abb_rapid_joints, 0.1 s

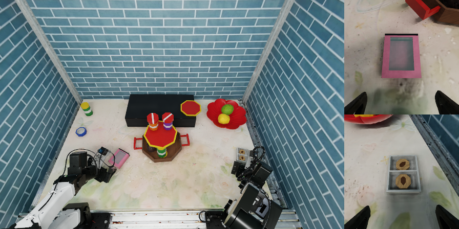R joints -41 66 8 17 -21 -16, 239 -437 44, 76 -20 -62, -26 -96 -2, 89. L joints 3 52 16 -16 21 24, 234 257 59, 58 -33 -75, -48 -88 2, 91. Camera -120 -52 890, 64 -2 -77, -1 -100 1
T_ROB_R: MoveAbsJ [-40.9,65.7,7.6,17.1,-21.1,-15.6], vmax, fine, tool0;
T_ROB_R: g_MoveTo 88.6;
T_ROB_L: MoveAbsJ [2.7,52.4,16.1,-16.4,20.8,23.7], vmax, fine, tool0;
T_ROB_L: g_MoveTo 90.8;

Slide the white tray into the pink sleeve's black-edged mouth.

T_ROB_R: g_MoveTo 89.3;
T_ROB_L: MoveAbsJ [0.9,54.2,15.1,-12.1,19.5,22.1], vmax, fine, tool0;
T_ROB_L: g_MoveTo 91.9;
